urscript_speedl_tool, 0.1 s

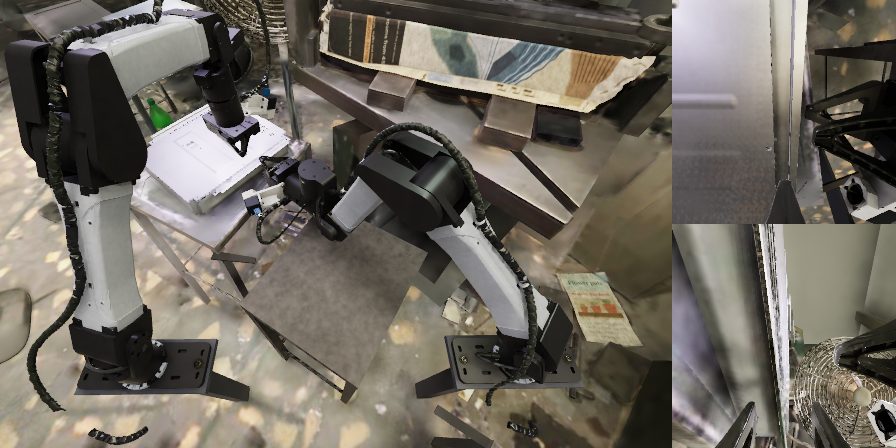R -163 503 502, -74 4 67, -1 -100 5, 41. L -206 454 499, 1 100 2, 78 1 -62, 0. Camera 561, 1 83 56, 100 -1 0

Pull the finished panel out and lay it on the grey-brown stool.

speedl(in_tool([0.004, -0.003, 0.034, -0.04, 0.01, -0.02]), a=5) # right
rq_move(145) # right
speedl(in_tool([-0.008, 0.006, 0.012, -0.03, -0.05, -0.02]), a=5) # left
rq_move(254) # left
